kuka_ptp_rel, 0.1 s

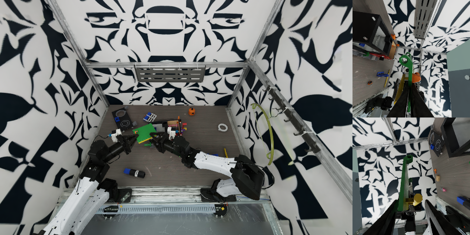R joints 56 79 42 34 -5 97, 237 72 271, 49 87 -6, -13 0 -99, 52. L joints -12 33 27 0 33 -91, 237 157 284, 70 -71 -8, 12 0 99, 6. Camera -129 -46 891, 63 -2 -77, -1 -100 1

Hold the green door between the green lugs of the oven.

R: PTP_REL {A1 -0.02, A2 0.68, A3 0.65, A4 -0.15, A5 -0.24, A6 -0.21}
R: GRIP(51.9)
L: GRIP(0.0)
